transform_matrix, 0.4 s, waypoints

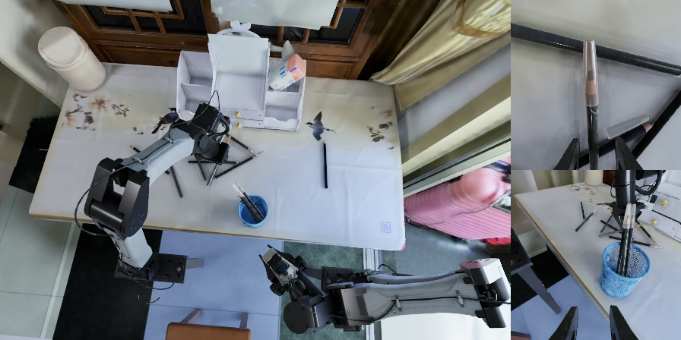R 63 -31 149, 61 68 -41, 76 -65 5, 30. L 362 135 21, 12 -26 -96, -32 -92 21, 33. Camera 51 0 885, 30 2 -95, 8 -100 0
right matrix: 0.226 0.760 0.609 0.063 0.342 -0.647 0.682 -0.031 0.912 0.054 -0.406 0.149; gripper: 0.030
left matrix: 0.942 -0.315 0.117 0.362 -0.277 -0.925 -0.261 0.135 0.190 0.213 -0.958 0.021; gripper: 0.033

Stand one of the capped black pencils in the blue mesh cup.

right matrix: 0.261 0.755 0.601 0.051 0.311 -0.655 0.688 -0.028 0.914 0.007 -0.406 0.166
left matrix: 0.942 -0.315 0.115 0.362 -0.277 -0.925 -0.260 0.135 0.188 0.213 -0.959 0.021; gripper: 0.034
